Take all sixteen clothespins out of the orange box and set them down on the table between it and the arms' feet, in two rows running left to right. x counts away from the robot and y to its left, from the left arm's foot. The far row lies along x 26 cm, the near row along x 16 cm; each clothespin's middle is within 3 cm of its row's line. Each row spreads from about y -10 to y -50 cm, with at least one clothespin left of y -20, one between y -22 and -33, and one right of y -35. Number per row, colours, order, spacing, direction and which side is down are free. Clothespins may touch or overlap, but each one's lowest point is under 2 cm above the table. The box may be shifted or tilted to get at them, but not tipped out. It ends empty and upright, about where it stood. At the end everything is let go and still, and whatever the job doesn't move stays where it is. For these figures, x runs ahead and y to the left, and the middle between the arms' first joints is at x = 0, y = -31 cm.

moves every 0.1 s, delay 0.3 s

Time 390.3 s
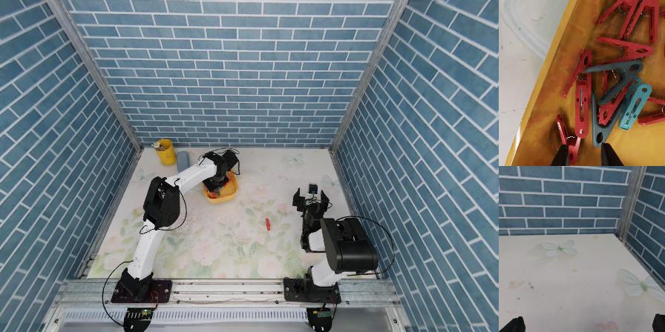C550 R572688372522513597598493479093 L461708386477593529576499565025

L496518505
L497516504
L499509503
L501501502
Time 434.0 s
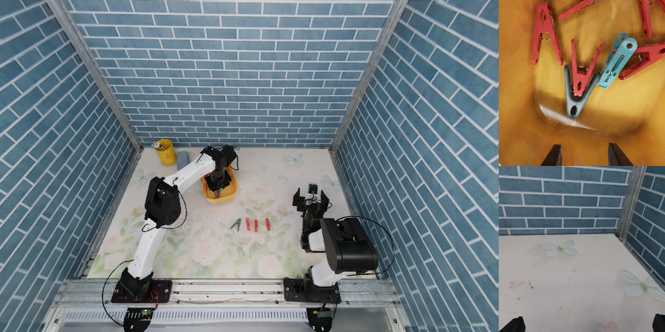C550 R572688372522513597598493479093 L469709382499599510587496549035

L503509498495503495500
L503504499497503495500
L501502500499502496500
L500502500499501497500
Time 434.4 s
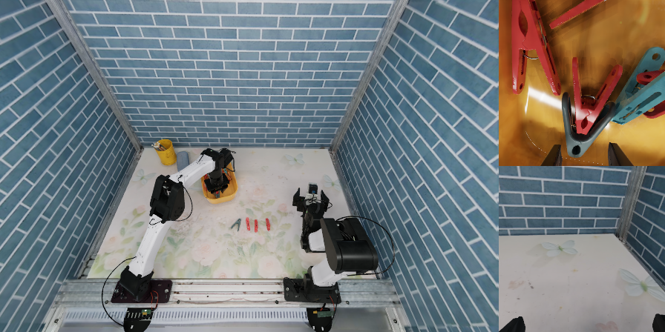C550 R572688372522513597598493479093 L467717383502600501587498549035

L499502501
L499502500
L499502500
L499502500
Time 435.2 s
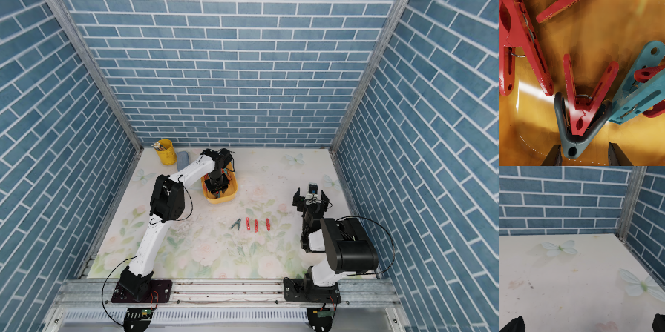C550 R572688372522513597598493479093 L467718383505600499588496548035

L501497500
L501497500
L501497500
L501497500
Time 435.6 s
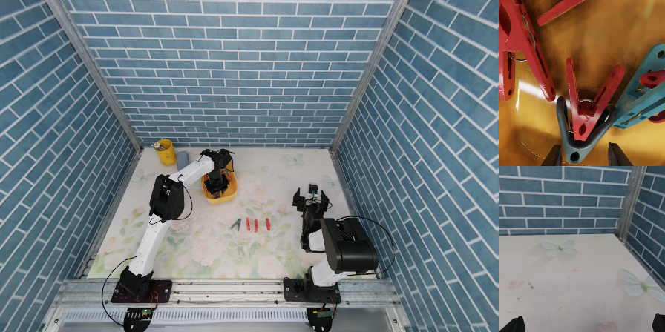C550 R572688372522513597598493479093 L467718383505600499588496548035

L501497500
L501497500
L501497500
L501498500
L500498500
L500498501
L500498501
L500498501
L500498501
L500498501
L500498500
L501500499
L502503497499501501500
L502505496
L501505497
L500508496
L500511496498500502500
L499513496497500502500
L499514496497500502500
L499517495496500503500
L499518495496500503500
L498521494495500503500
L498524493495500503500
L497524493495500504500
L497525493494500504500
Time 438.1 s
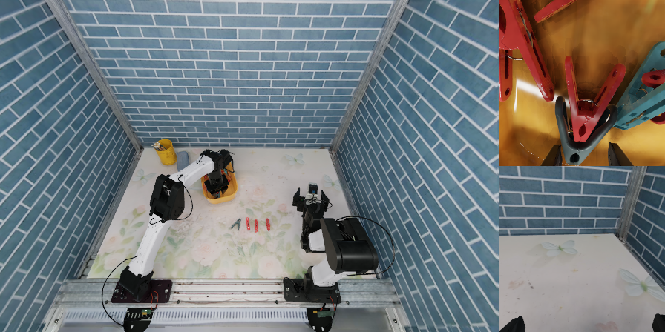C550 R572688372522513597598493479093 L467719382505600498588497548035

L497527492494500504500
L497527492494500504500
L497528491494500504500
L500500500500500500500
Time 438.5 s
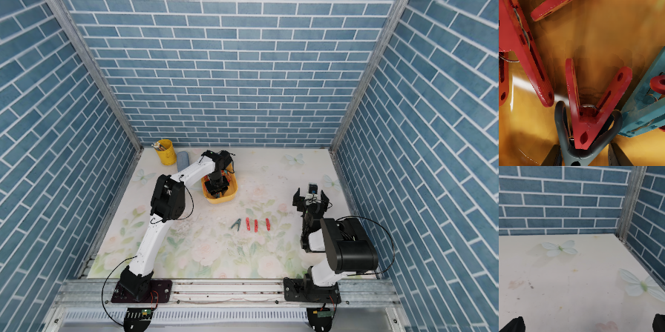C550 R572688372522513597598493479093 L467721382504600497588498548035

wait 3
L500501500500500500464
L500501500500500500464
L500501500500500500479
L500501499500500500479
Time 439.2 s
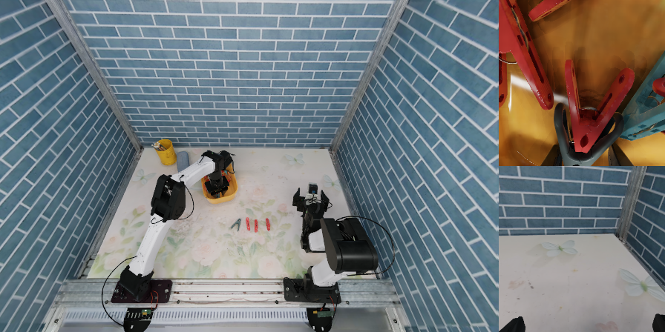C550 R572688372522513597598493479093 L467721382504600497588498548022

L500501499500500500479
hold
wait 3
L496494504501500499490
L492486508503499499490
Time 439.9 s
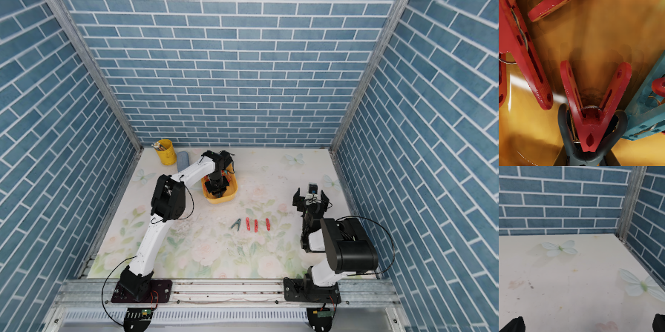C550 R572688372522513597598493479093 L467721382504600497588498548021

L494470510506500497490
L496453513510500495490
L499434506510504495490
L502423498508509497490
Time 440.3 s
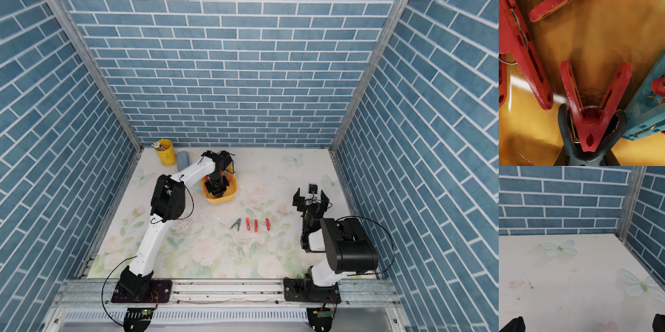C550 R572688372522513597598493479093 L467720382505600498588497548021

L505432475505514499490
L507446453503517501490
L508479430501521503490
L513502428503523503490
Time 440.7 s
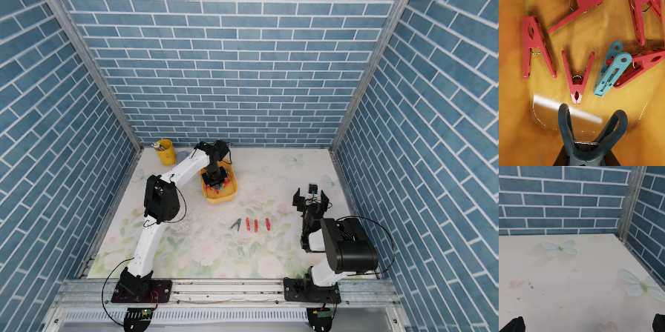C550 R572688372522513597598493479093 L468700385511599510589486543021

L514527439506523502490
L517539454509522500490
L517543470511521498490
L517541480512520497490
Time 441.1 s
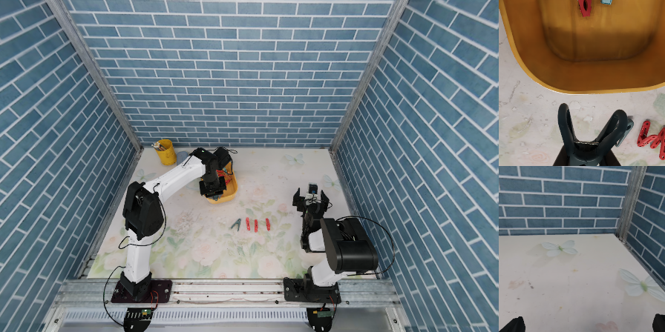C550 R572688372522513597598493479093 L469697356508600503597491521021

L517533494513519496490
L515528502512517496490
L514520510511512496490
L511515512509508496490
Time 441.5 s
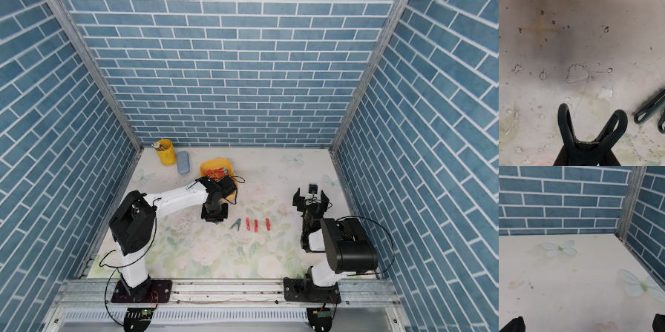C550 R572688372522513597598493479093 L471713341507600504600493500021

L509509512507505497490
L506507510505503498490
L504505508504502499514
L502505506503502500513
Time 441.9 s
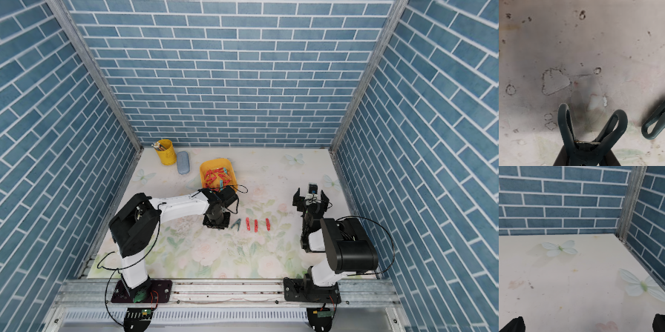C550 R572688372522513597598493479093 L472718341510599509599491490021

L501504505502501501512
L501503505
L501503505
L501503505
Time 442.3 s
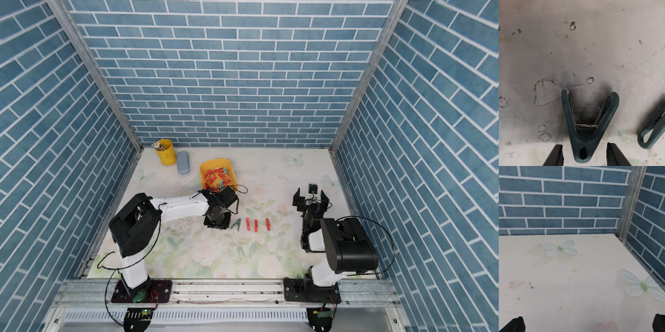C550 R572688372522513597598493479093 L473719342513599511599489488033

L501503504
L501503503
L501503502
L502502502
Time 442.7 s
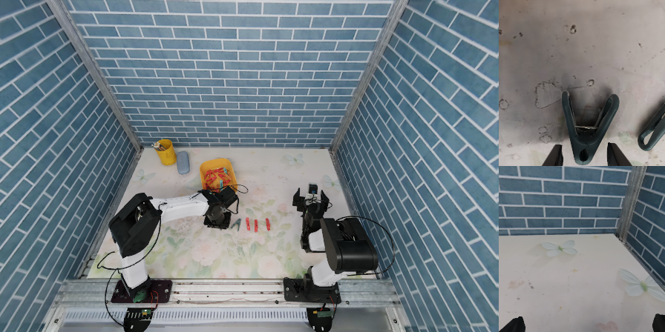C550 R572688372522513597598493479093 L473719343512599512599489488034

L502500501
L502498501
L502498501
hold
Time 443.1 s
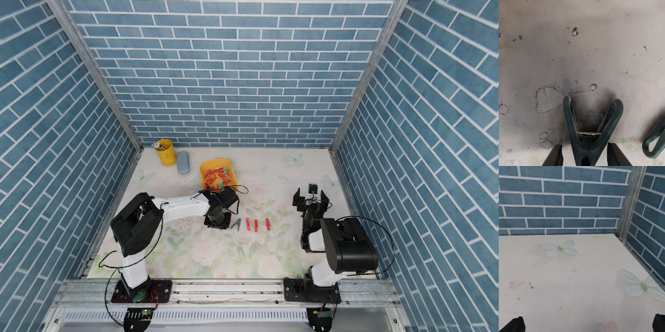C550 R572688372522513597598493479093 L473720343511599512599490488034

hold
hold
hold
hold
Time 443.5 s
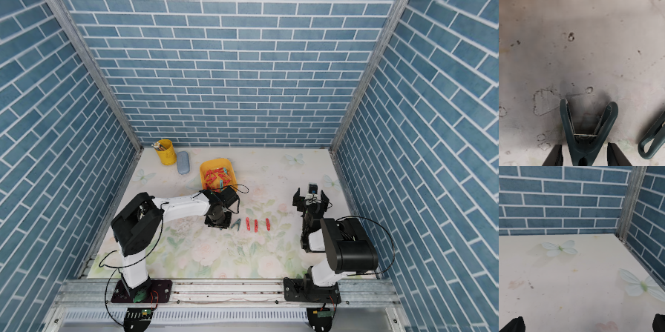C550 R572688372522513597598493479093 L474720344512599512599490488034

L499493499
L499486499
L498468505501500500500
L495453510502499499500
L491444527504499499492
L487440541504498499492
L481452556504498500495
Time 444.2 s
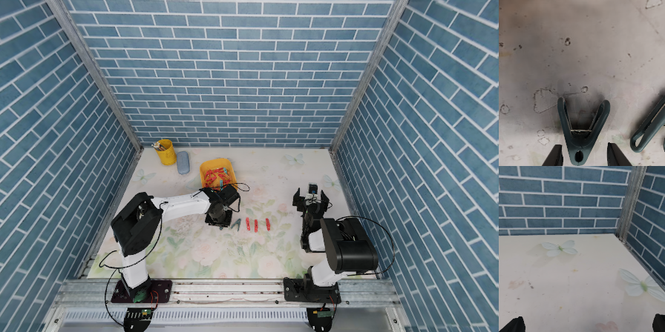C550 R572688372522513597598493479093 L475715345512598513599490487034

L479467560503499502500
L478491560500500504500
L479504560498501505500
L482511559499501504500
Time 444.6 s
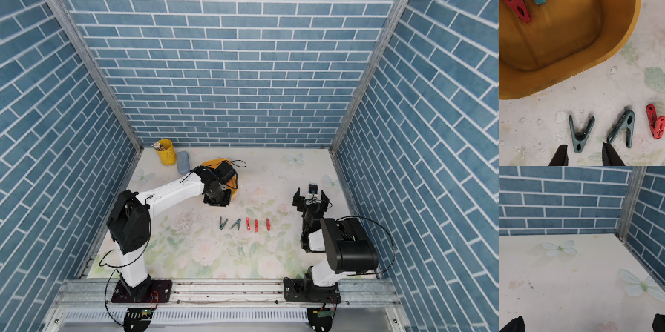C550 R572688372522513597598493479093 L474695365517596523598485490026

L484512559501501502500
L487517544
L491520532501501501500
L495520515
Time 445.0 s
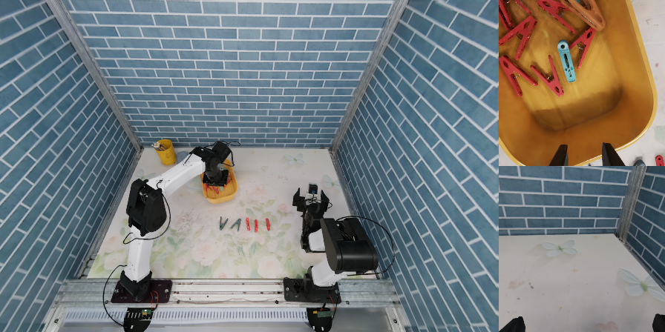C550 R572688372522513597598493479093 L470697387514596525599488491026

L499517508
L501509507
L500506506
L499506504
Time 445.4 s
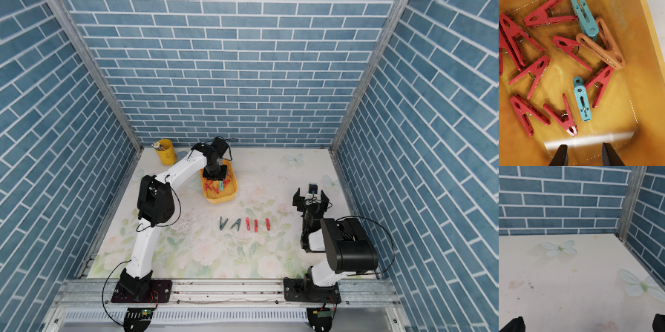C550 R572688372522513597598493479093 L468702394513596525599489491026

L499507503
L499507503
L499507503
L498506502
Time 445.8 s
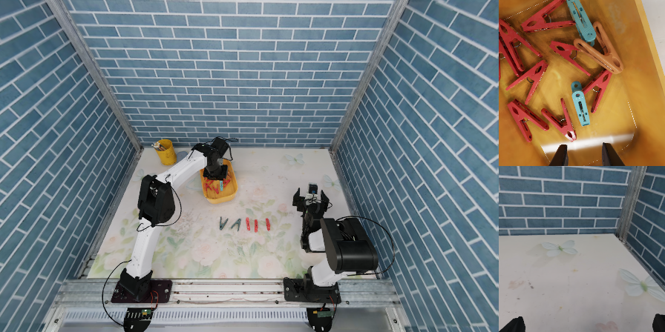C550 R572688372522513597598493479093 L468702394514596526599489490026

L498505501
L497503500
L498502499
L498501499
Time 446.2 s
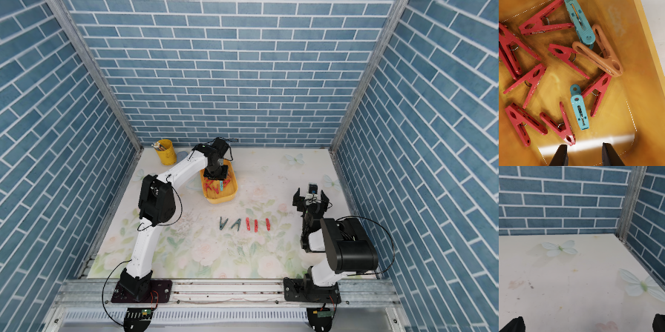C550 R572688372522513597598493479093 L468703395514596526599488490026

hold
hold
hold
L503506505502500501500
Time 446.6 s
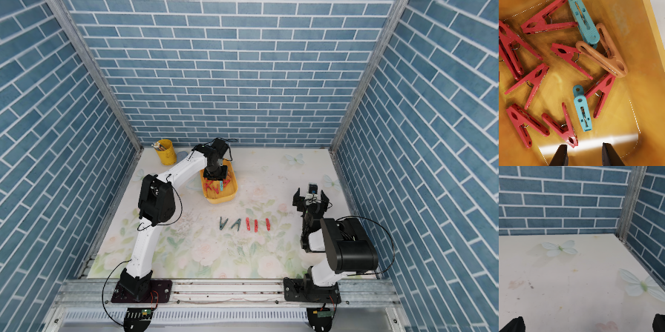C550 R572688372522513597598493479093 L468704395514596526599489490026

L505512511503499503500
L506520516504499504500
L506523518504498505500
L505514517505498504500
L506504515506498502500
L507496511506499501500
L507495509506499500500
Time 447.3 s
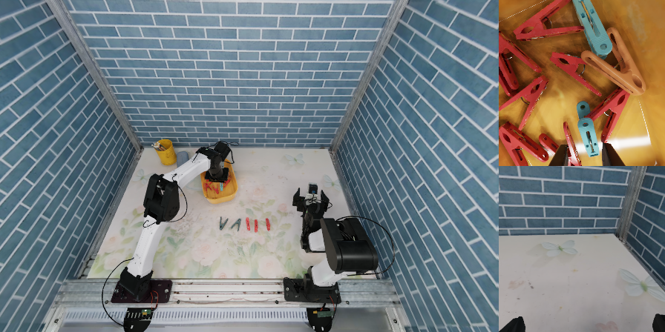C550 R572688372522513597598493479093 L467714399508596526599494491026

L507496506505499500500
L507496505504499500500
L505497502
L505497501
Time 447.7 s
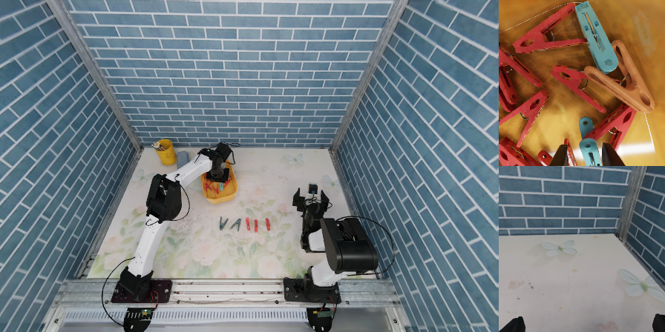C550 R572688372522513597598493479093 L468714401508595529599495491026

L504497501
L504498500
L504498500
L503498501
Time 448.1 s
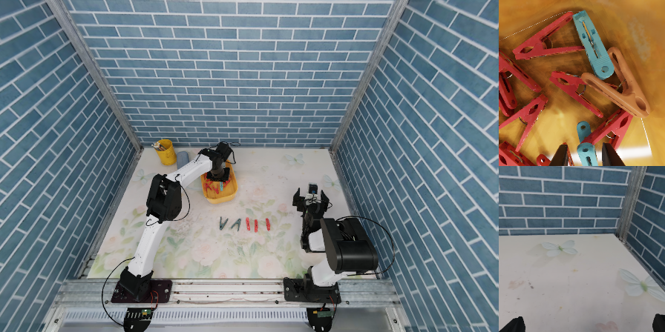C550 R572688372522513597598493479093 L468714402507595530600495491026

L501498501
L499498501
L500498501
L500498501
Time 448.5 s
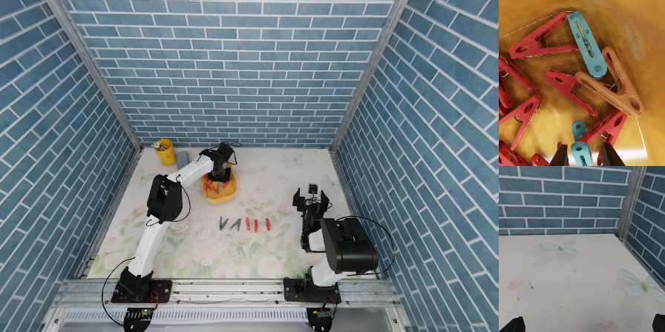C550 R572688372522513597598493479093 L469714401507595531600495492026

hold
L500498501
hold
hold
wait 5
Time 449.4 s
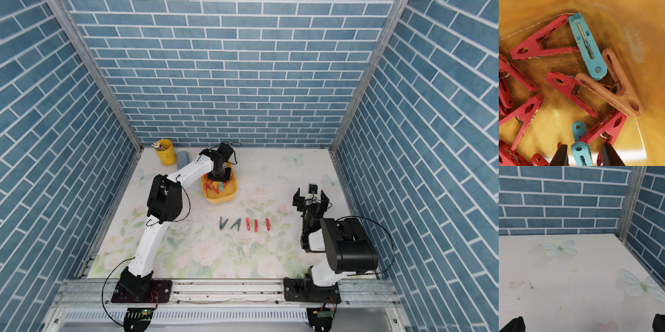C550 R572688372522513597598493479093 L469714402507595532600495492026

L499505499498500500500
L499511498497500501500
L499515497496500501500
L498520494495501502500
L498517494495501502500
L498512495496501501500
L499508495497501501500
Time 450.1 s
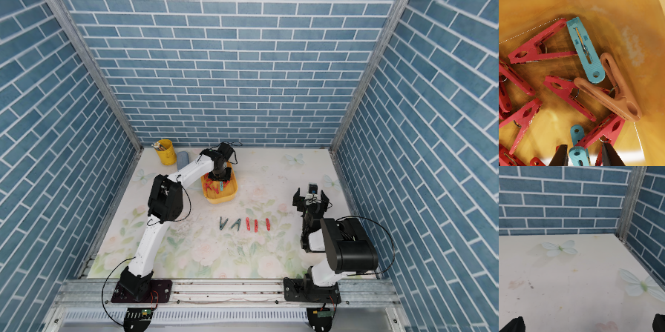C550 R572688372522513597598493479093 L469715402507595531600495492026

L499506496
L500506496
L499506496
L500506496
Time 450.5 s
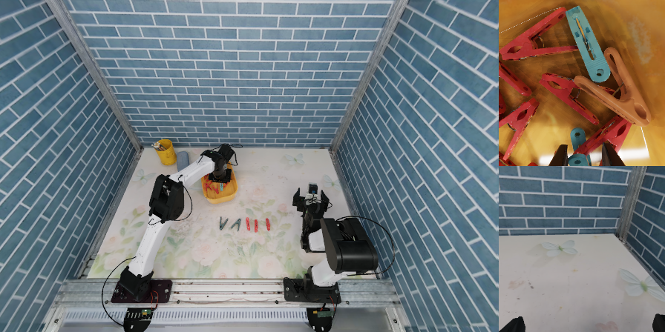C550 R572688372522513597598493479093 L469717402506595530600496492026

L500505497
L500504497
L500502498
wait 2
L500500499500500500473
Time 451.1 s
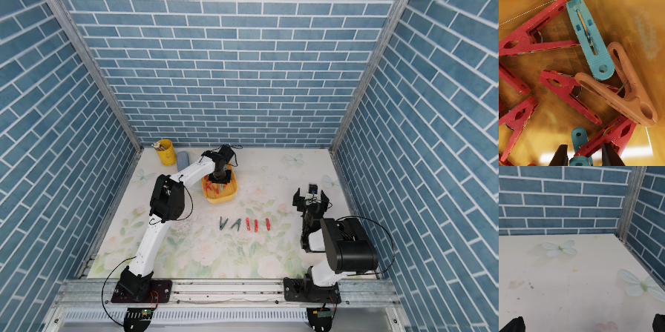C550 R572688372522513597598493479093 L469718401505596528600497492026

L500500499500500500473
L500502498499500500488
L499502498499500500489
L499502498499500500489
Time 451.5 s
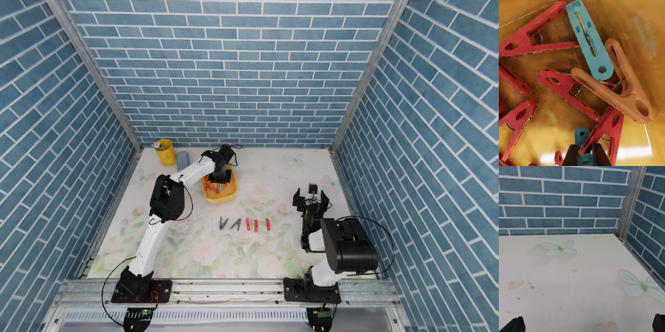C550 R572688372522513597598493479093 L469718401506596529600496492011

L499502499
L499502499
L499502499
L500502499
L500502499
L500502499
L500502499
L499502499
L499502499
L499502499
L499502499
L499502499
hold
L500490501502500499490
L501479503504500497490
L502462505507500496490
L503445506510500494490
L502429494510500495490
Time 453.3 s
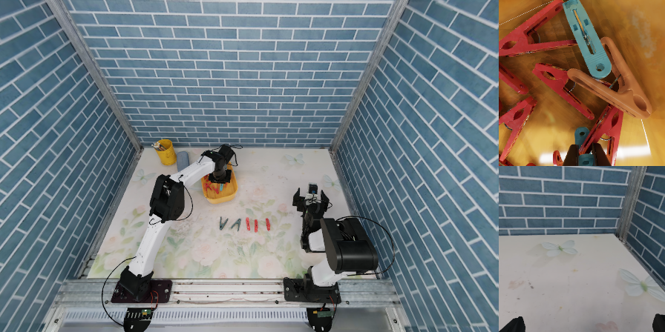C550 R572688372522513597598493479093 L469718401506596529600496492011

L502414483509499495490
L500416466507498496490
L499428452505497496490
L497450438502496498490
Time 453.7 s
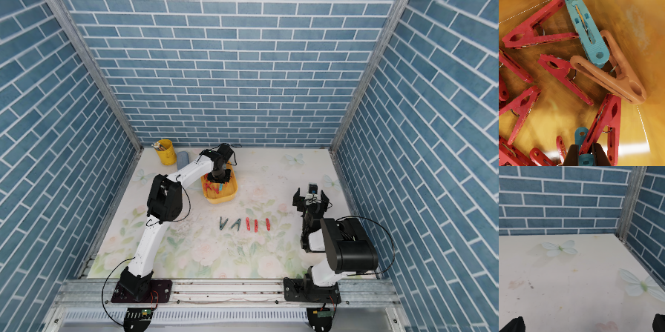C550 R572688372522513597598493479093 L468710398508596529599495491011

L496464436501495498490
L496476440502494498490
L496483444503493497490
L498495451504492497490
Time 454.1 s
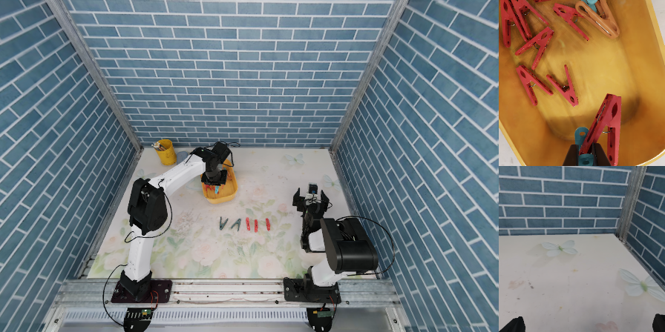C550 R572688372522513597598493479093 L467697378507597525599495491011

L500505458506492496490
L502516472506492496490
L504524484507492495490
L508520501508493494490
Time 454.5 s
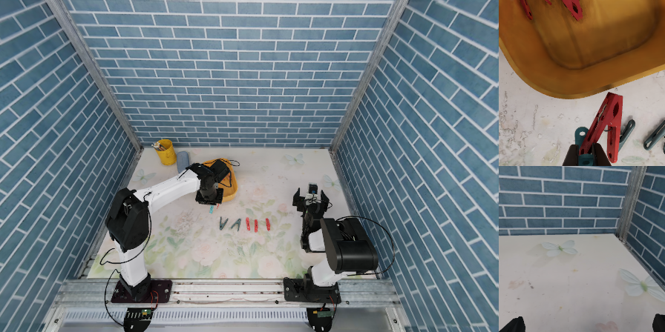C550 R572688372522513597598493479093 L463702355503598517600498494011

L511515509509494494490
L514507516510495493490
L513506516509496494490
L510503514508497496490
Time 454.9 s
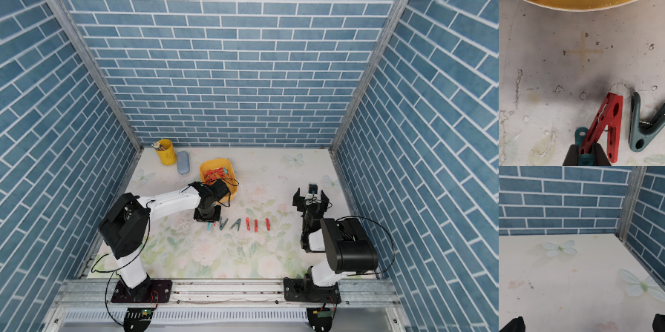C550 R572688372522513597598493479093 L461714346501599514600499498011

L509499512507498496490
L508498512506498497514
L507497510506498498514
L507496510505498498512
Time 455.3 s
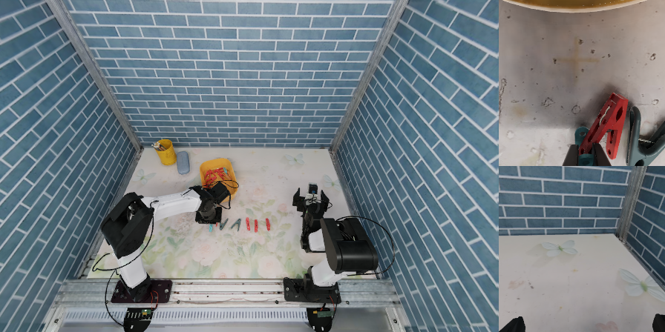C550 R572688372522513597598493479093 L463718348504598517600496500011

L506493509505498498500
L507491510506498498500
L506491510506498498500
L506491509505498498500
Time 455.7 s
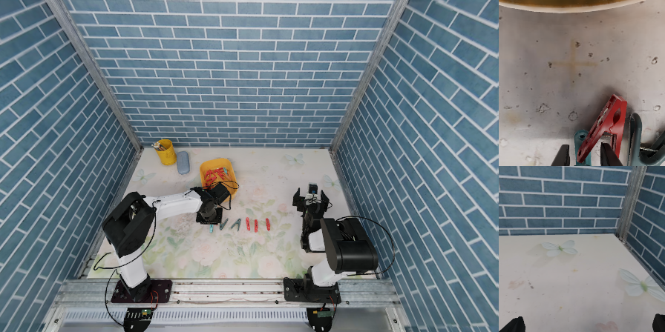C550 R572688372522513597598493479093 L463719348504598517600496500024

L504491508504499498500
L503492507504499498500
L503492506503500499500
L503492505
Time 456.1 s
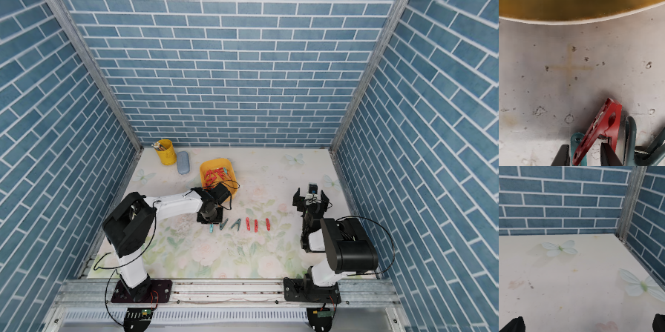C550 R572688372522513597598493479093 L464719349504598519600496501024

L502493503
L500496500
L499498498
L499499498
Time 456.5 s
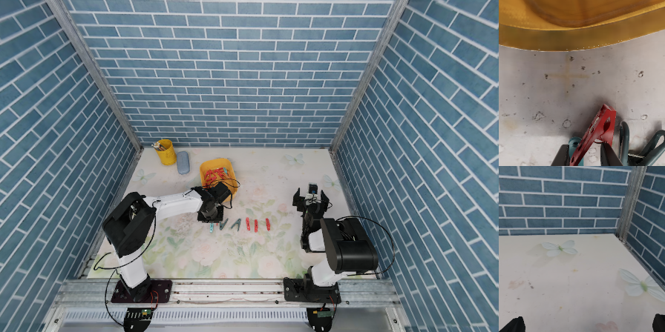C550 R572688372522513597598493479093 L465718351505597522600495501024

L499501498
L499501498
L499501498
hold
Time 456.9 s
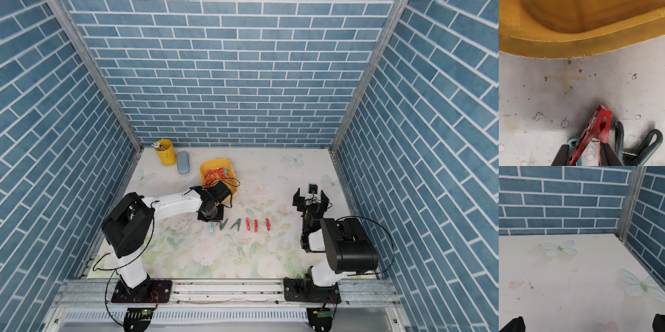C550 R572688372522513597598493479093 L465717351505597523600494501024

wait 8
L499494499500499500500
L499487498
L499470506500495500500
L500456515500491499500
L502452531500487499500
L499457540500485500500
L494474546497483503500
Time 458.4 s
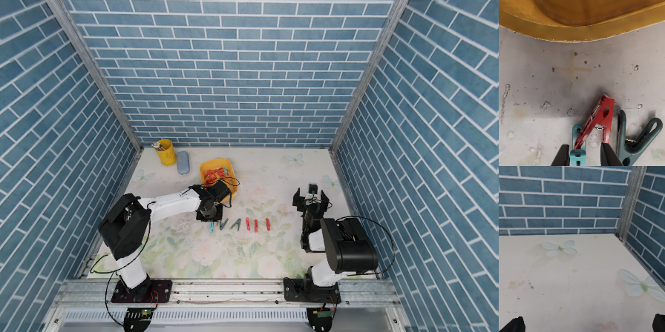C550 R572688372522513597598493479093 L465710351505597522600495503024

L491492546494483505500
L491507547493483506500
L492512548494483505500
L493519541495484504500
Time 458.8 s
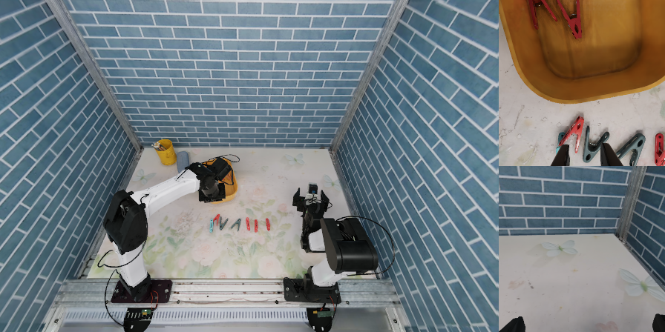C550 R572688372522513597598493479093 L468695367505596527598490517024

L494525531495486504500
L494528515495489504500
L497526508496491503500
L497520504498494502500
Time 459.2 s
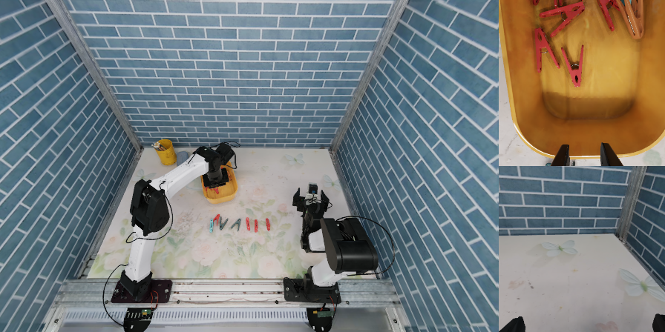C550 R572688372522513597598493479093 L468697382500597525595492531024

L497514505499496502500
L498513505499497502500
L498513505499497501500
L498513505
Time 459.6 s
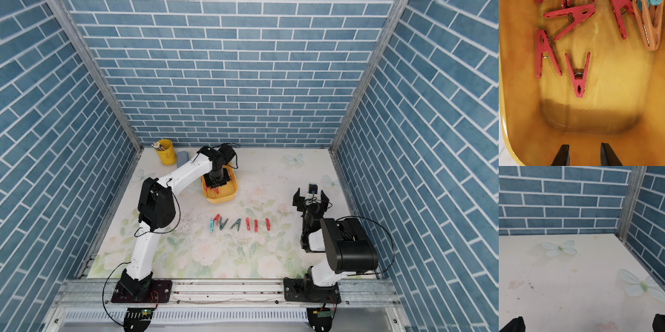C550 R572688372522513597598493479093 L468700383497597523593494536024

L498513505
L498512504
L498508504
L498503504
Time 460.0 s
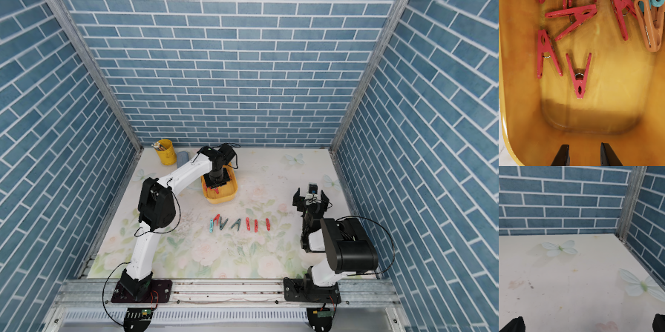C550 R572688372522513597598493479093 L467701383496597522593495537024

L499498503
L501497502
L501497501
L501497500
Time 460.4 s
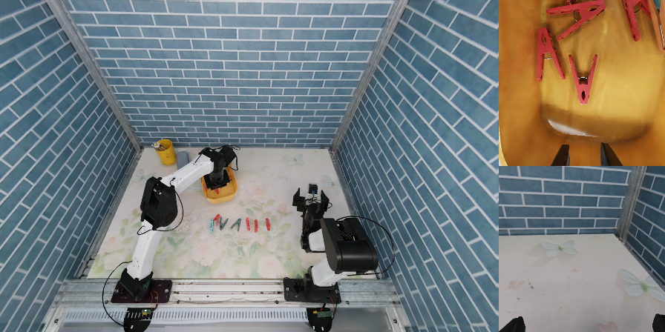C550 R572688372522513597598493479093 L467704384495598521592496539024

L501497500
L501497500
L501497500
L501498500
L501498500
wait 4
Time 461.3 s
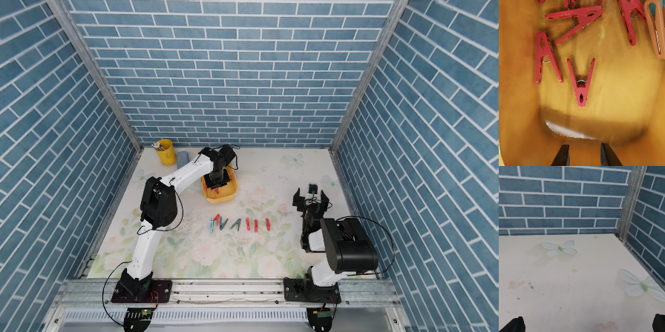C550 R572688372522513597598493479093 L467704384496597522592495539024

hold
L497510504500500500505
L495520510501500500505
L493531513502500500500
L491540514
L492539512500500500500
